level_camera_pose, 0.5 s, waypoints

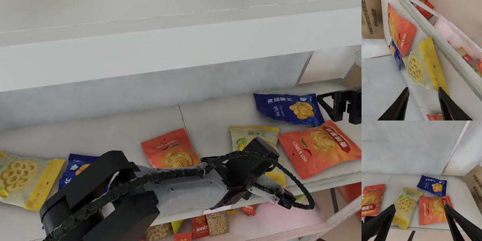R 356 390 403, -23 52 82, 96 0 26, 93. L 194 592 325, 48 70 52, -43 71 -56, 55. Camera 682, 0 76 64, 100 0 0
R589598351477552582596500526093 L548648331548570552457571444055

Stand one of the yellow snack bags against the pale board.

R589598351478553582597501526093 L553648333549568554454573449054
